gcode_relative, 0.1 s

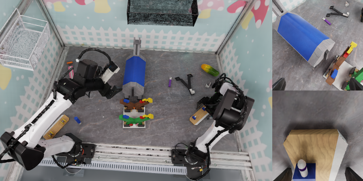R 254 -403 15, -15 16 -98, -75 -66 1, 77. L 272 107 270, 51 -58 -64, -76 -65 -1, 90. Camera -145 -12 944, 49 2 -87, 6 -100 1

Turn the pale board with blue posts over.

T1 G91 G1 X0.0 Y0.0 Z0.0 A0.0 B0.0 C0.0 S77.6
T2 G91 G1 X0.0 Y0.0 Z0.0 A0.0 B0.0 C0.0 S90.4
